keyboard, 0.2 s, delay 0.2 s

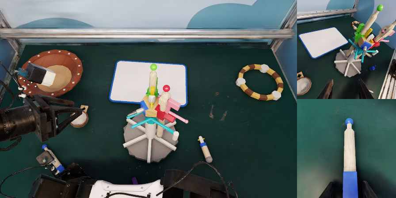R -253 689 168, -49 71 51, 72 0 70, 43. L -177 447 262, 73 43 53, 67 -33 -66, 42. Camera 703, 1 84 54, 100 -1 0

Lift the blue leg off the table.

-
